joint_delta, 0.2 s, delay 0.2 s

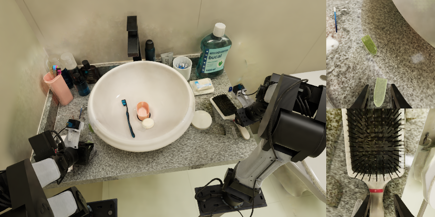R joints -33 92 45 -30 -14 -47, 269 -358 27, 31 8 -95, 26 -96 1, 36. L joints 21 69 8 7 30 28, 241 233 18, 66 -29 -70, -32 -94 8, 33. Camera -120 -2 720, 57 -7 -82, -13 -99 0

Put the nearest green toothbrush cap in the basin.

R501515493496512498501 L498503503500497501501
